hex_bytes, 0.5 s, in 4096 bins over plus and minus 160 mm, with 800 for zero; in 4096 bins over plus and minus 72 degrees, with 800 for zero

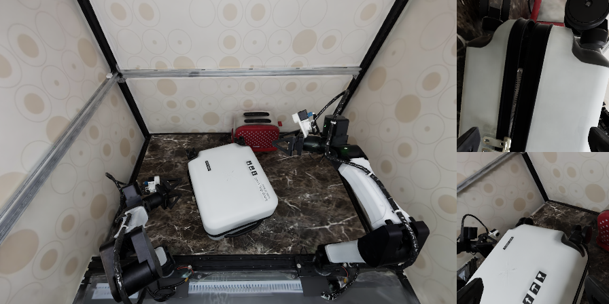R 194 510 489, -87 26 41, 49 44 76, 91. L -212 724 405, 71 26 65, 17 -97 20, 92. Camera 870, 0 76 64, 100 0 0

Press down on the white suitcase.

80D8197FF7F18077F90018028018038007FB7FD00D
